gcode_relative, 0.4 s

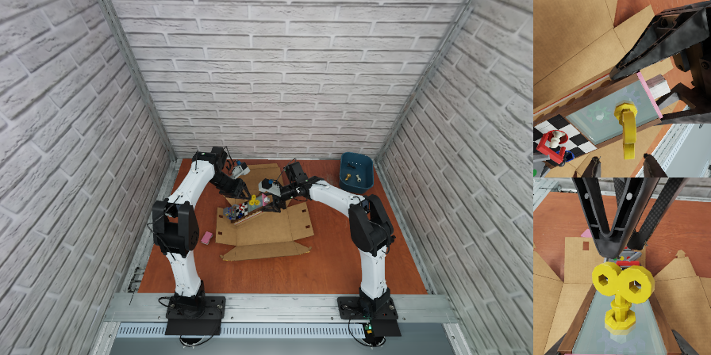R 359 73 148, -7 86 -50, 100 9 1, 68. L 355 139 190, -4 -64 -77, -41 -69 59, 29. Camera -124 64 901, 63 -1 -78, 0 -100 1

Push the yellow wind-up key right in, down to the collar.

T1 G91 G1 X0.2 Y0.0 Z-2.5 A-3.6 B-0.1 C-0.3 S57.6
T2 G91 G1 X-8.0 Y1.9 Z-3.8 A-4.2 B-4.8 C4.2 S28.9
